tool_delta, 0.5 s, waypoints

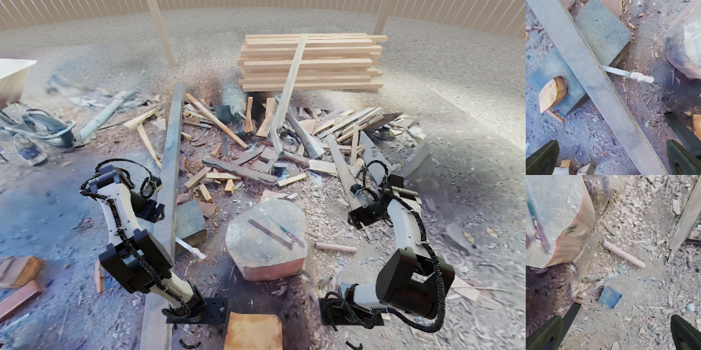R 367 711 396, -12 94 32, 91 -3 42, 94. L -431 654 387, -1 97 23, 95 8 -30, 94. Camera 1157, -1 75 66, 100 2 0

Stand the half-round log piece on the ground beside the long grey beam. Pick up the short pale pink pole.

R457539685523490433500 L438337608500471554500
